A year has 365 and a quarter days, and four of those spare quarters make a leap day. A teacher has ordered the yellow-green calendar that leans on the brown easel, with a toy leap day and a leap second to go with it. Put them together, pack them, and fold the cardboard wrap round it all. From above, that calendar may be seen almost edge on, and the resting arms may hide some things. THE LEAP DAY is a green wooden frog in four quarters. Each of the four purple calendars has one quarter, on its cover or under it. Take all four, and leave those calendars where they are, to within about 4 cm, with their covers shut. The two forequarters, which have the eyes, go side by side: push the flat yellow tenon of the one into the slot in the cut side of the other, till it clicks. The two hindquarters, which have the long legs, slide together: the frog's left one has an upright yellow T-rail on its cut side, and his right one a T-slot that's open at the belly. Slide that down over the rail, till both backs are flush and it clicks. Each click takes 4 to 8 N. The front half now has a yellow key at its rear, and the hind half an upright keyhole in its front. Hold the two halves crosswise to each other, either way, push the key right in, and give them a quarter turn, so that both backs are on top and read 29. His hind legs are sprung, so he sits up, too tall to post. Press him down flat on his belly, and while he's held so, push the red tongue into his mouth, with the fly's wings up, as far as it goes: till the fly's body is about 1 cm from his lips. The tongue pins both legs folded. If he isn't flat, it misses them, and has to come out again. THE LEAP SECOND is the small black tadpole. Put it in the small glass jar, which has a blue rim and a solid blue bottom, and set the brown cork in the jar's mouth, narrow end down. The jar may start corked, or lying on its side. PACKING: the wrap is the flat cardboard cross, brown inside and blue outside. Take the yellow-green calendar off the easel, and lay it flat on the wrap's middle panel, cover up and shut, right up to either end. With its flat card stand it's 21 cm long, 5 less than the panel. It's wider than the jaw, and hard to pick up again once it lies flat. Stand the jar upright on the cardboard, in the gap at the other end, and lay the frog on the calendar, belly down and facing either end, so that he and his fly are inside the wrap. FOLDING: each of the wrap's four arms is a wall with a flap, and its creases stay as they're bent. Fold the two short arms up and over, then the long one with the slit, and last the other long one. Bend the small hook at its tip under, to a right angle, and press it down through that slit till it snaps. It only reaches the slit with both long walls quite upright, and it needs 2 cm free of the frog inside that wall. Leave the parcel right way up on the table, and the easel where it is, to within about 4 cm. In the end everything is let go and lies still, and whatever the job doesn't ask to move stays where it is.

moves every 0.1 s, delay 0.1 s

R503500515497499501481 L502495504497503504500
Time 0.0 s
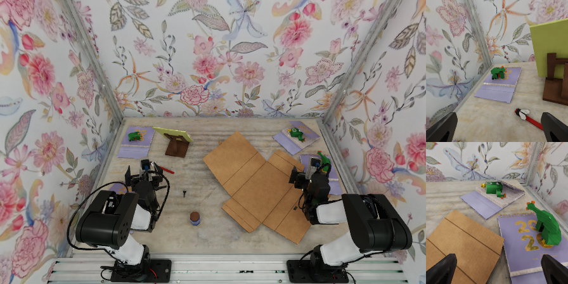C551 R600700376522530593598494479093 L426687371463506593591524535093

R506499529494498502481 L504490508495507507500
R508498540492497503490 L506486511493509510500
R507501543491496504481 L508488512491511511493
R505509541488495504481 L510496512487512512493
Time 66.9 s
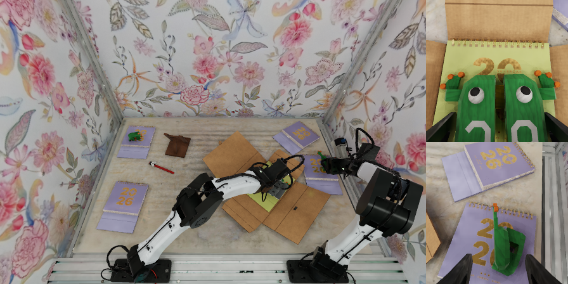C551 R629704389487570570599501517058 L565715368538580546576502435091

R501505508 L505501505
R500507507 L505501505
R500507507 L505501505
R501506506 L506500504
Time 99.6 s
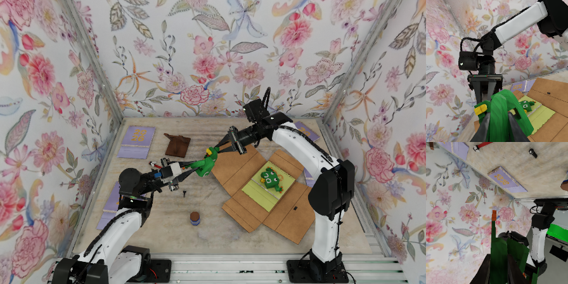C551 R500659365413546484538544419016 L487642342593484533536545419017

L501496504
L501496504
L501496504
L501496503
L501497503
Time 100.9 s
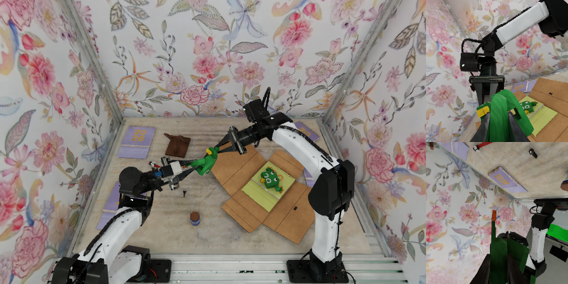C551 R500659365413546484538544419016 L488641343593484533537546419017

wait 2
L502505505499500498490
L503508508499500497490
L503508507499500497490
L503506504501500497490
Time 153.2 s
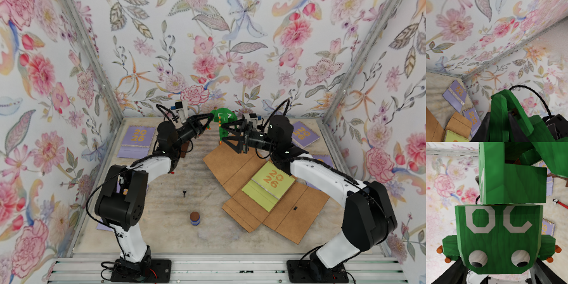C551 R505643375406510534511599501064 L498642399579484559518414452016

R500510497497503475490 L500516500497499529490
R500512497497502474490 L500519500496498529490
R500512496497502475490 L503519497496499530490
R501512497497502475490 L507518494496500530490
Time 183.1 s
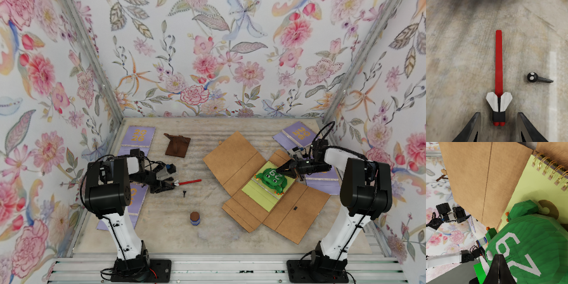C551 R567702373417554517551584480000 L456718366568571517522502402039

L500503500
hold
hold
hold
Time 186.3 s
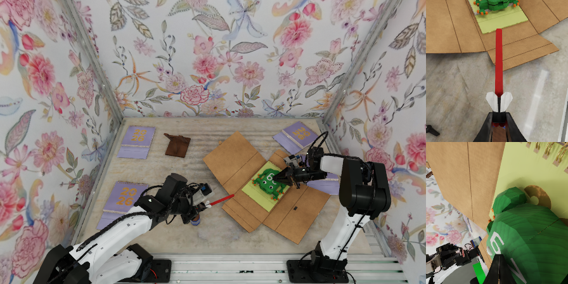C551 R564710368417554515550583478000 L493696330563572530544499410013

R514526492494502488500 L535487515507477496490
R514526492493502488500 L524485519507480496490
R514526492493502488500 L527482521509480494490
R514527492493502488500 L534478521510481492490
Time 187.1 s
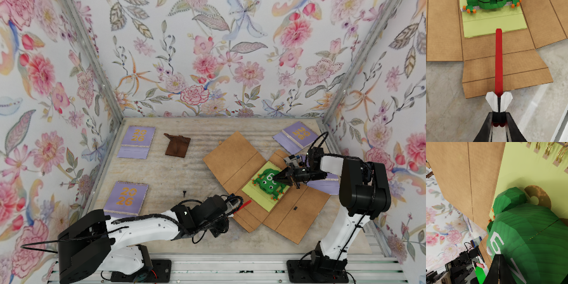C551 R564710368417554515550584478000 L514704324552576539560500420013

R514527492493502488500 L533481522510484490490
R514526492493502488500 L526482524509487491490
R514526493493502488500 L522484524509489491490
R514527492493502488500 L519488523508492493490
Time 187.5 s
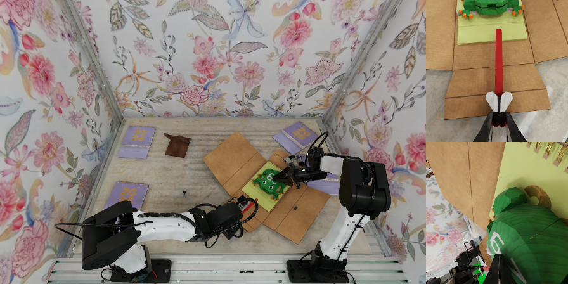C551 R564710368417554515550584478000 L522707325549575544567501426013

R514526493494502488500 L517488521508493493490
R514526493493502488500 L517485519508494493490
R514527492493502488500 L517483519508494493490
R514526492493502488500 L517483519508495493490
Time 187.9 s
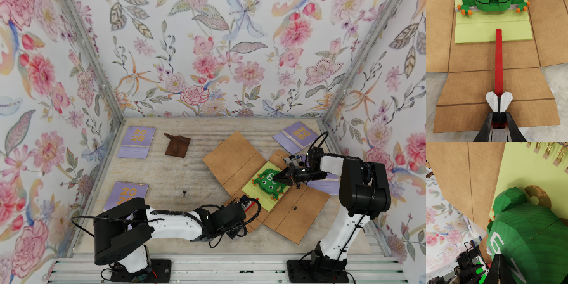C551 R564710368417554515550584478000 L524711327547576545568501427013

R514527492493502488500 L516484519508495493490
R514526492493502488500 L515485518507495494490
R514526492493502488500 L513483517507495494490
R514527492493502488500 L512482517507495494490
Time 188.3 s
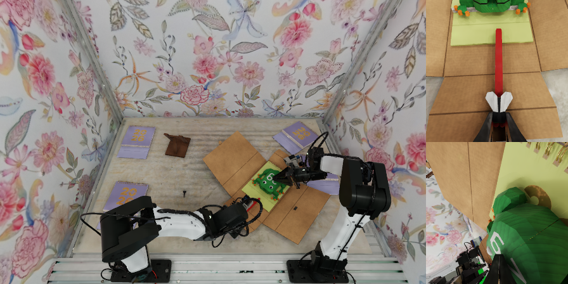C551 R564710368417554515550584478000 L526712328547575545569500427013

R514526492493502488500 L510481516507495494490
R514526492493502488500 L509480516508495494490
R514527492493502488500 L509480515507495494490
R514527492493502488500 L509480515507495495490
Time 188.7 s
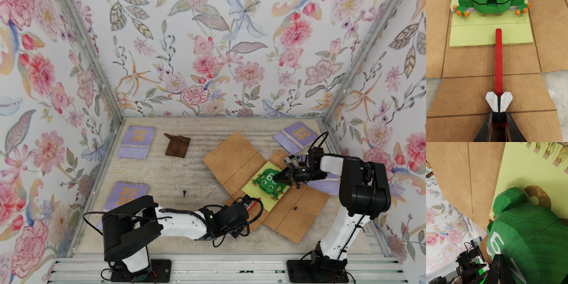C551 R564710368417554515550584478000 L527712328548575545569500428013

R514526492493502488500 L508480516507495495490
R514527492493502488500 L508480516508496495490
R514526492493502488500 L507482515507496495490
R514526492493502488500 L507482515507496495490
R514526492493502488500 L508482514507496495490
R514527492493502488500 L508482514507496495490
R514526492493502488500 L508482514507496495490
R514526492493502488500 L507482514507496495490
R514526492493502488500 L508482514507496495490
R514526492493502488500 L508482514507496495490
R514526493493502488500 L508482514507496495490
R514526493494502488500 L507482515507496495490
R514526493494502488500 L507482515507496495490
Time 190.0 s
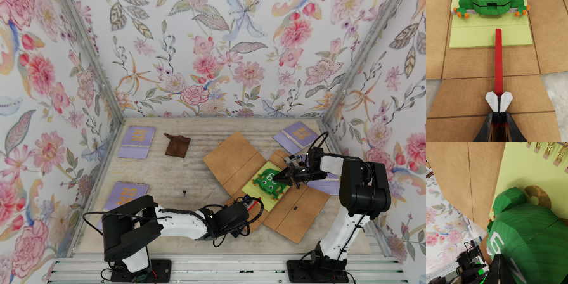C551 R564710368417554515550584478000 L527712328548575546569500428013

R514526492493502488500 L507483513507496496490
R514527492493502488500 L507484512507496496490
R514527492493502488500 L506484512506497496490
R514526492493502488500 L506485512506497496490
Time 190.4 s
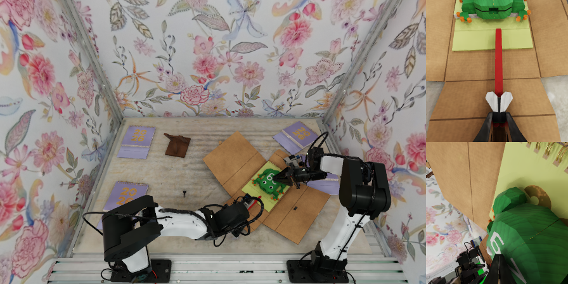C551 R564710368417554515550584478000 L528711329548574547570500428013

R514526492493502488500 L506486511505497496490
R514527492493502488500 L506486510505497497490
R514526492493502488500 L506486510505497497490
R514526492493502488500 L506486510505497497490
R514527492493502488500 L504487510505497497490
R514526492493502488500 L504488510505497497490
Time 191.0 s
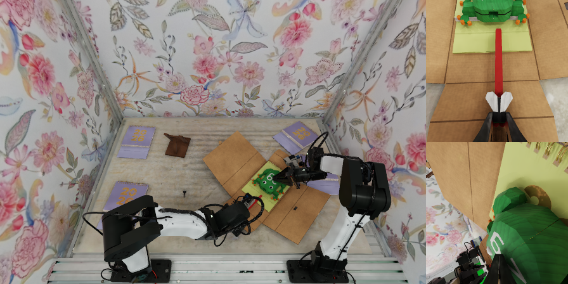C551 R564710368417554515550584478000 L528711329549573548570500428013

R514526492493502488500 L504488510505497497490
R514527492493502488500 L504488510505497497490
R514526492493502488500 L504488510505497497490
R514526492493502488500 L504488510505497497490
R514526492493502488500 L504489508505498497490
R514526492493502488500 L504490506504498498490
R514527493493502488500 L502493504
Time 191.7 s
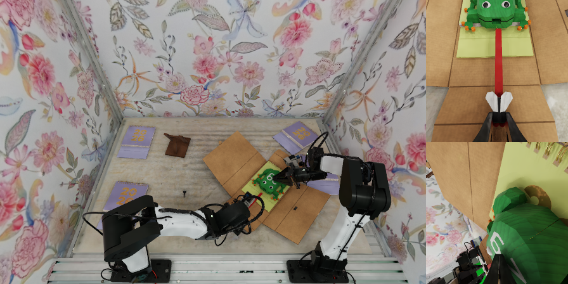C551 R564710368417554515550584478000 L529709331549571551571501430013

R514526493493502488500 L501495503
R514526492493502488500 L501496502
R514526492493502488500 L501497501
R514526493494502488500 L501497501
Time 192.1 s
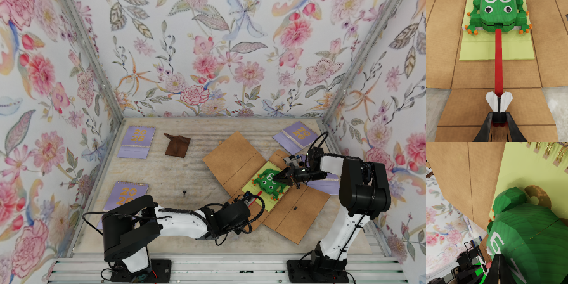C551 R564710368417554515550584478000 L529708332548570552572502431013

R514526493494502488500 L501497501
R514527492493502488500 L501497501
R514527492493502488500 L501497501
R514527492493502488500 L501497501
R514526492493502488500 L501497501
R514526492493502488500
R514526492493502488500
R514527492493502488500
R514526492493502488500
R514526493493502488500 L501503501498500500490
R514527492493502488500 L502505502496500501490
R514526493493502488500 L503508502495500502490
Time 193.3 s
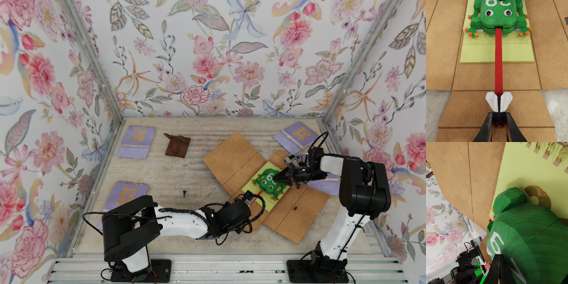C551 R564710368417554515550584478000 L530707332549570553572502431013

R514526492493502488500 L502511501494500502490
R514526492493502488500 L500514501494500503490
R514526493493502488500 L500514501495500503490
R514526493494502488500 L502512501496500502490
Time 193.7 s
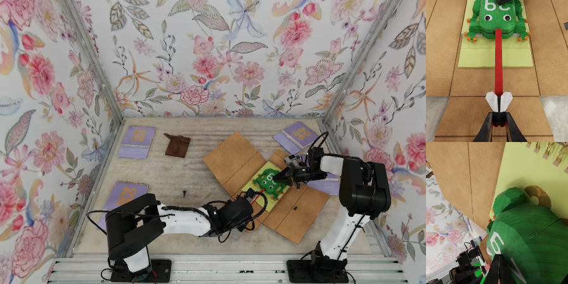C551 R564710368417554515550584478000 L532707333549570552572500431013

R514527493493502488500 L501510500497501502490
R514527492493502488500 L499509499497501502490
R514527492493502488500 L498508498497501501490
R514526492493502488500 L498508498497501501490
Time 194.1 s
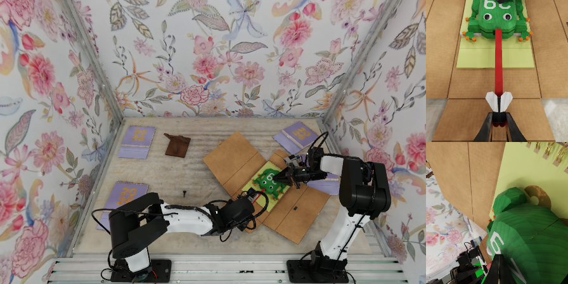C551 R564710368417554515550584478000 L532708334549571551572500431013

R514526492493502488500 L498508498497501501490
R514526492493502488500 L498508498497500502490
R514527492493502488500 L498508498497500502490
R514527492493502488500 L498508498497500502490
R514526492493502488500 L498507498
R514526492493502488500 L498506498
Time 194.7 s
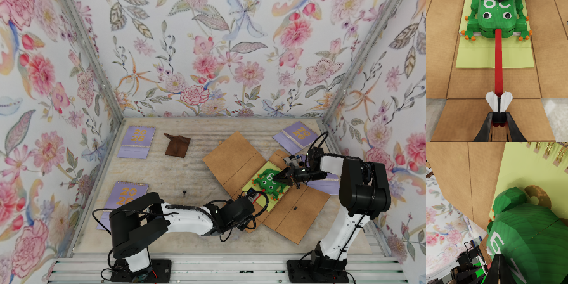C551 R564710368417554515550584478000 L532709334549571551572500431013

R514526492493502488500 L498506498
R514526492493502488500 L497507499
R514527492493502488500 L497507499
R514527493493501488500 L497507498
R514526492493502488500 L498507498
R514526493494502488500 L498507498
R514526493494502488500 L498507498
R514527493494502488500 L498506498
R514526492493502488500 L498506498
R514526492493502488500 L498505498
R514526492493502488500 L498505499
R514526492493502488500 L498505499
R514527492493502488500 L498504499
R514526493493502488500 L498504499
R514526492493502488500 L498504499
R514526492493502488500 L498504499
R514526493493502488500 L498504499
R514527493493502488500 L498504499
R514526493494502488500 L498503499
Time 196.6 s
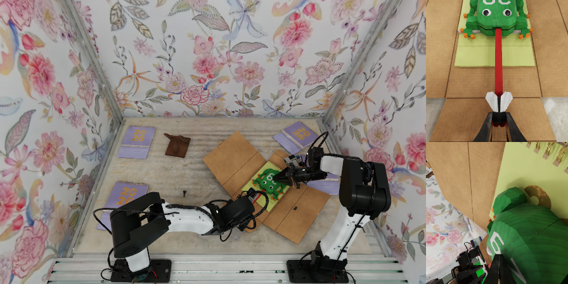C551 R564710368417554515550584478000 L532709334548572550572500431013

R514526493494502488500 L499503499
R514526492493502488500
R514527492493502488500
R514527492493502488500
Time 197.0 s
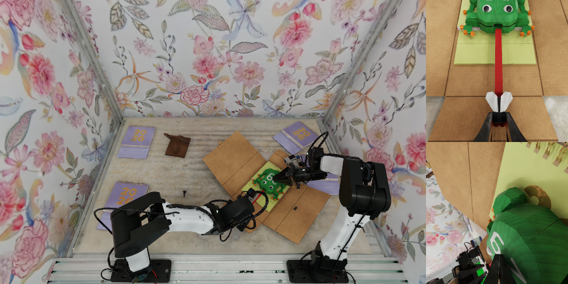C551 R564710368417554515550584478000 L532710334548573549572499431013

R514527492493502488500
R514526492493502488500
R514527492493502488500
R514527492493502488500
R514526492493502488500
R514526492493502488500 L502499502
R514526492493502488500 L504499504501501500490
R514527492493502488500 L505499507
R514526492493502488500 L505500507
R514526492493502488500 L505499508
R514526492493502488500 L506498507
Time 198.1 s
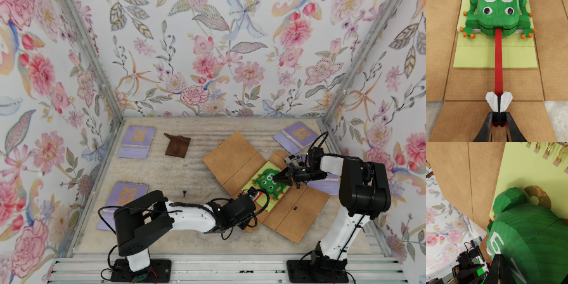C551 R564710368417554515550584478000 L533710335547573549573499431013

R514527493493502488500 L506498508
R514527492493502488500 L506499507
R514526492493502488500 L506499507
R514526492493502488500 L507497507502502500490
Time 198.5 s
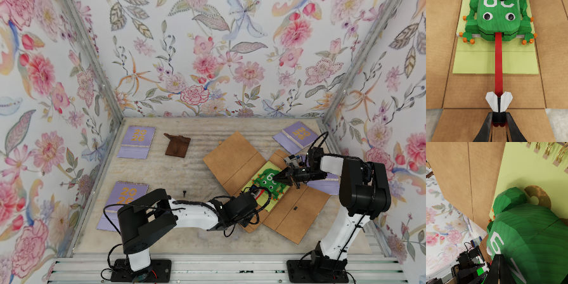C551 R564710368417554515550584478000 L535710337547573549573499431013

R514526492493502488500 L507496507503501499490
R514526492493502488500 L507496507503501499490
R514526493493502488500 L507496507503501498490
R514527492493502488500 L508495509503501498490
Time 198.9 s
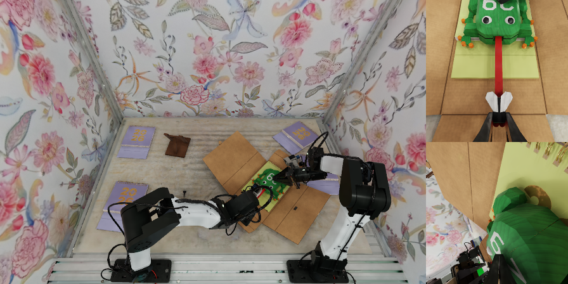C551 R564710368417554515550584478000 L537711339547573549573499431013

R514526493493502488500 L509495509503501498490
R514527492493502488500 L510494510503501498490
R514527492493502488500 L510494510503501497490
R514526493493502488500 L508494508503501497490
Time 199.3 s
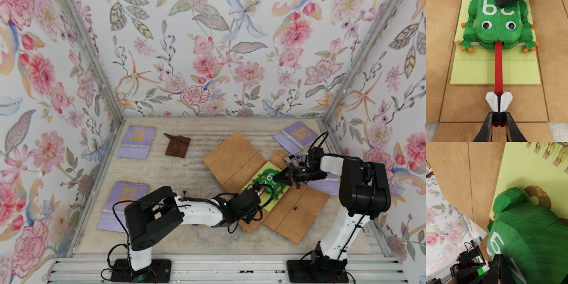C551 R564710368417554515550584478000 L538711341547573550573499431013

R514527492493502488500 L508494508503501498490
R514527492493502488500 L509494509503501498490
R514526492493501488500 L510495511503501498490
R514527492493502488500 L509495509503501498490
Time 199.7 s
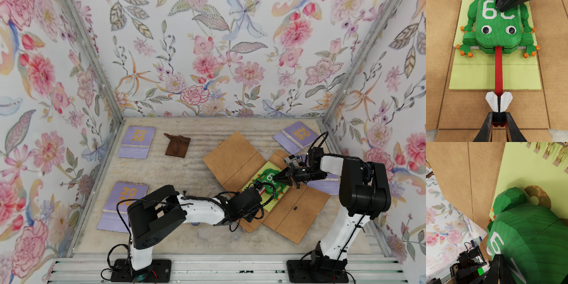C551 R564710368417554515550584478000 L540711342548573550573499431013

R514526493494502488500 L508495509503501499490
R514526493494501488500 L508496510
R514526492493502488500 L508496511502501500490
R514526492493502488500 L507496509
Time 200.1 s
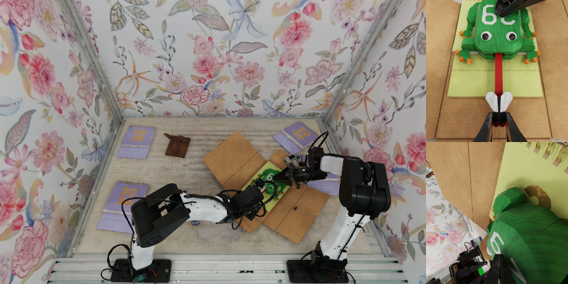C551 R564710368417554515550584478000 L542711344548572550573499431013

R514526493494502488500 L506496508
R514526493494502488500 L506497508
R514527493493502488500 L507496509
R514526492493502488500 L508497509
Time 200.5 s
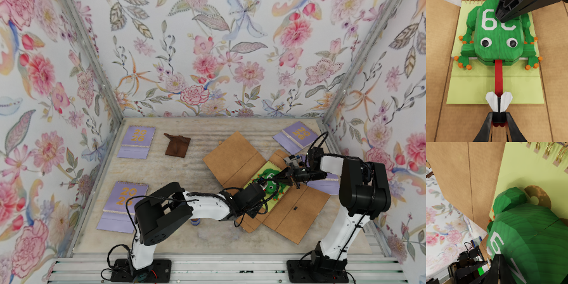C551 R564710368417554515550584478000 L543711346548573550573499431013

R514526492493502488500 L508496509
R514526492493502488500 L508496510
R514526492493502488500 L507496510
R514527492493502488500 L507496509
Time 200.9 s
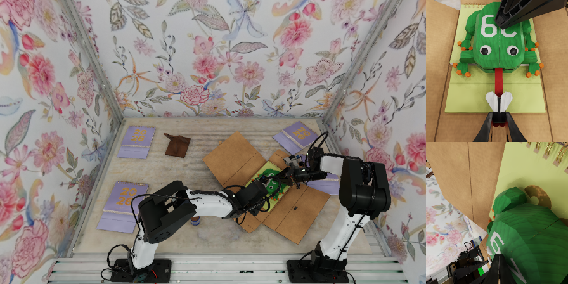C551 R564710368417554515550584478000 L546711348547573550573499431013

R514527492493502488500 L507496509
R514526493493502488500 L508496509
R514526492493502488500 L508496510
R514526492493502488500 L508496510
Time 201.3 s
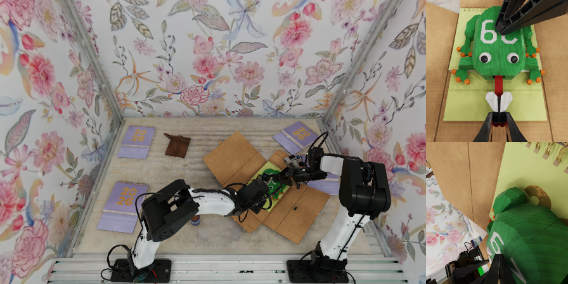C551 R564710368417554515550584478000 L547711350547573550573499431013

R514527492493502488500 L506496508
R514526493493502488500 L506496508
R514526492493502488500 L507495508502501498490
R514527492493502488500 L508495509
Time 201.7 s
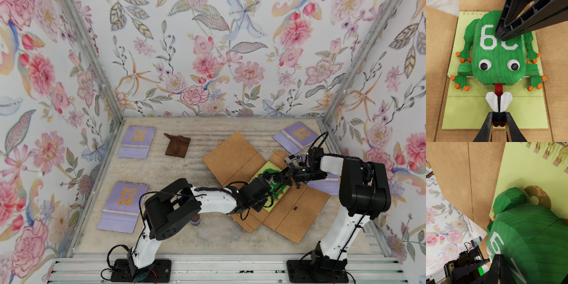C551 R564710368417554515550584478000 L549711352547573550573499431013

R514527493493502488500 L509495510502500498490
R514526492493502488500 L508494509502500498490
R514526492493502488500 L506494507502500498490
R513527492493501488500 L505495506503500498490
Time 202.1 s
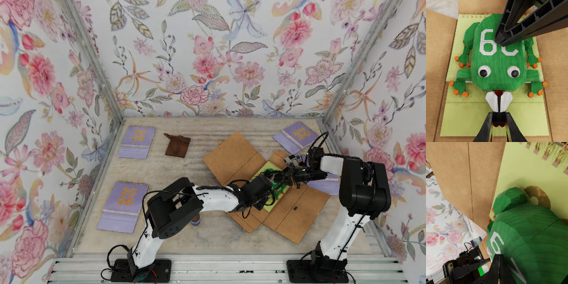C551 R564710368417554516550584478000 L550711353547573549573499432013

R513527492493501488500 L505495506503500498490
R513526493494501488500 L505495506503500498490
R513526493494501488500 L505495506503500498490
R513526493494501488500 L504495506503500498490
R513526493494501488500 L505495506503500497490
R513526493494501488500 L504495506503500498490
R514526493494501488500 L505495506503500497490
R513526493494501488500 L504495506503500497490
R513526493494501488500 L504495506503500497490
R513526493494501488500 L505495506503500498490
R513526493494501488500 L505495506503500498490
R513526493494501488500 L505495506503500497490
R513526493494501488500 L504495506503500497490
R513526493494501488500 L504495506503500497490
R513526493494501488500 L504495506503500497490
R513526493494501488500 L504495506503500497490
R513526493494501488500 L504495506503500497490
R513526493494501488500 L504495506503500497490
R513526493494501488500 L504495505503500498490
R513526492494501488500 L504495505502500498490
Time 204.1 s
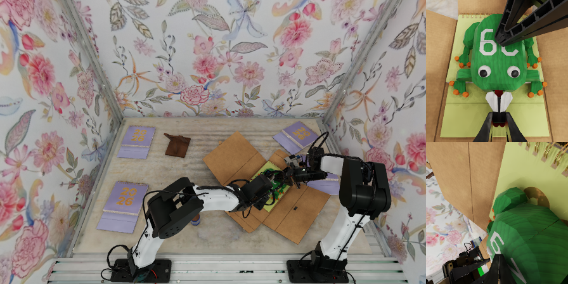C551 R564710368417554516550584478000 L551711353547573549573499431013

R512526492493501488500 L503495504502500498490
R512526492493501488500 L503495504
R512526491493501488500 L503495503
R512526491493501488500 L501498500501500499490
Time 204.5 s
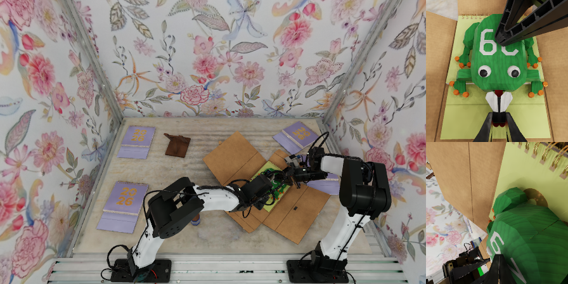C551 R565710368417554516550584478000 L551711354548573549572500431013

R512526491493501488500 L500501498500500500490
R512526491493501488500 L500501498500500500527
R512526491493501488500 L500501498500500500527
R512526491493501488500 L499502497499500501521
R512526491493501488500 L495506495498500503500
R512526491493501488500 L494508494498500504500
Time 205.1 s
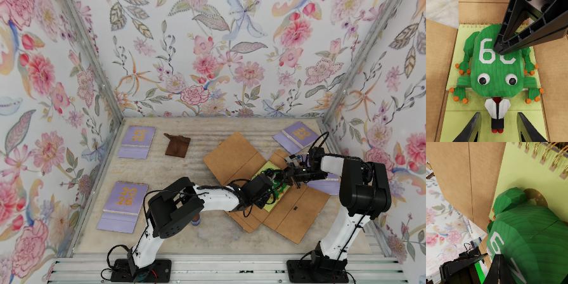C551 R565710368417554516550584478000 L552710355550570551572498431039

R512526491493501488500 L494508494498500504500
R508513497497501492500 L491491489498500503500
R504499503502500496500 L488474484499500502500
R502491507505500499500 L481466480498500503500
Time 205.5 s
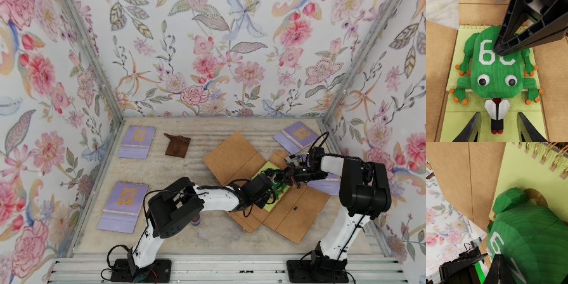C551 R565710368417554516550584478000 L552709355550570551572498431039

R500484511508500501500 L474461477498500503500
R500476509506500501500 L461474476495500506505
R500468506505500500500 L450494475492500511505
R500460504504500500500 L443507475489501515500
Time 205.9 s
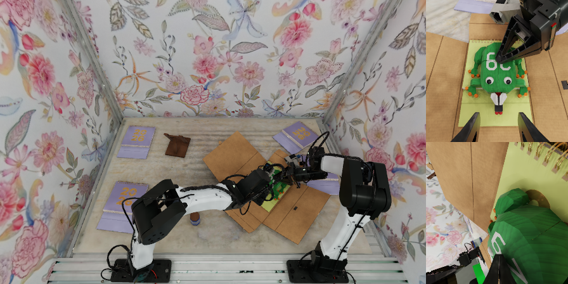C551 R565709369417553517550584479000 L548696352552567552572497431042

R511458504507501498514 L441511474487501515505
R522461504509502495513 L441508472487502515505
R530466504510503493509 L444506469488503514500
R536473504512503491523 L445505467488504514500
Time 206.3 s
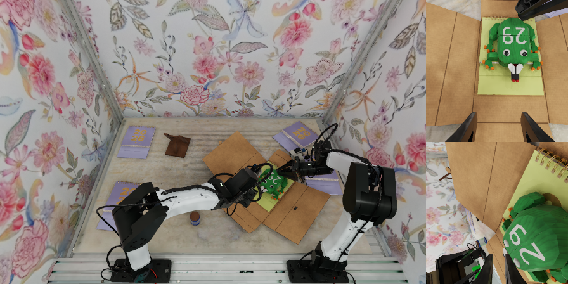C551 R567701371418553520550585482013 L535696349546575548574499432048

R538478504515502490523 L444507467487504514500
R538482505516502489511 L443508467487503514500
R539486506518502488523 L442508466487503514508
R540489509520501487523 L442508465486504514508
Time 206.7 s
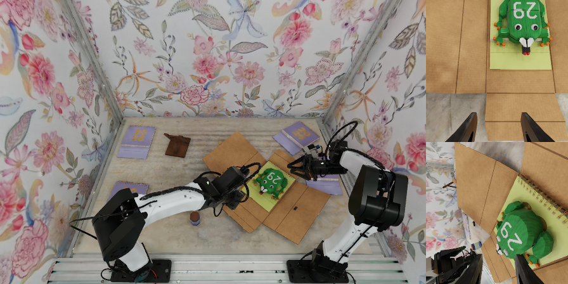C551 R580696372423556531555583488041 L520695344539582542573500432050

R540490510520501487512 L443508465486504514505
R540499509519501488517 L443508464486504515500
R540506509518501488517 L442509462486504515500
R538512507517501489509 L442509462486504515500
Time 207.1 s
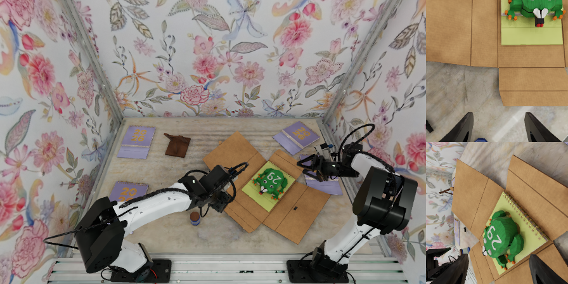C551 R591696374428557540560580496066 L509694340534586537572501431056

R537519506516500490500 L441509462485503515500
R535522507516500491500 L443508462485504514500
R532519508516500492500 L447509462485504514500
R525511508514500493500 L455509464486504512500
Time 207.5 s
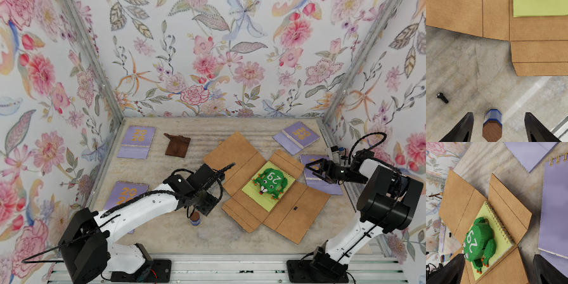C551 R604702375435556551568573505075 L494694336526592531572503430056

R509507511511499495500 L467514469488504510500
R498505513508498497500 L476519473489503508500
R492505513505498498500 L481521476491502507500
R490505513 L484518479492502506500
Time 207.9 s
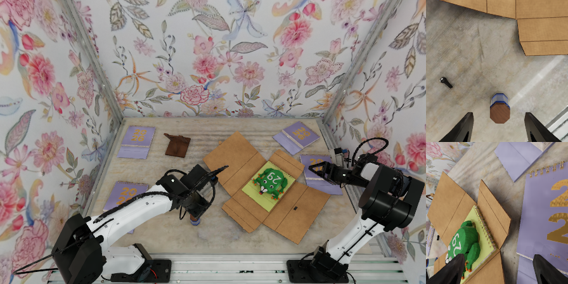C551 R608705377438555556572569511075 L487696332521594525570504429056

R491504511501499500500 L487515482493501504500
R494505509 L489513484494501504500
R495506508 L489514484493501504500
R496505508 L489514484493501504500
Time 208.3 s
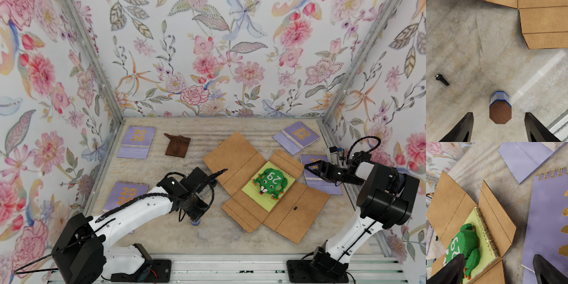C551 R605707380437555555571569513075 L486699331520595524570504429056

R495506508 L489514484493501504500
R497505506 L489512484493501504500
R499504504 L490510484493501504500
R501503503 L490509483493501504500
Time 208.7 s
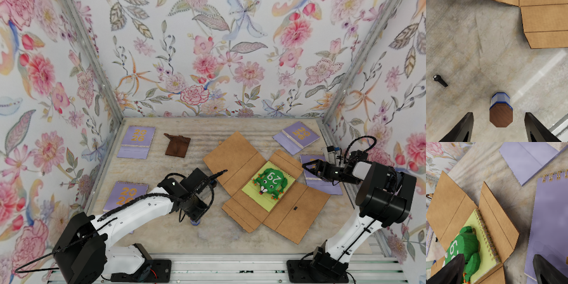C551 R603707381437554555571569513075 L486701332520595524570504429056

R501503502 L489509483493501504500
R501503502 L489508483493501504500
R501503502 L489509482493501504500
R501503502 L489509482493501504500
R501503502 L489509482493501504500
R501503502 L489508482493501504500
R501502501 L489508482493501504500
